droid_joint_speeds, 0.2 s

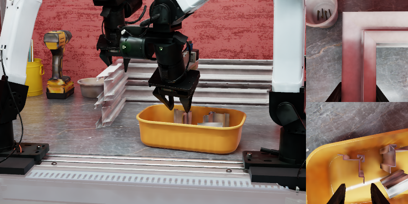R joints 74 92 59 -56 30 96, 157 -68 87, 49 -13 -86, -35 -93 -5, 35. L joints -28 110 90 -47 -14 -26, 418 122 131, 45 2 -89, 1 -100 -2, 37. Camera -870 -114 351, 96 10 -24, 10 -99 0

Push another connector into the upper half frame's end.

[0.12, 0.14, 0.10, -0.10, 0.03, 0.17, 0.61, 0.00, 0.00, 0.00, 0.00, 0.00, 0.00, 1.00]
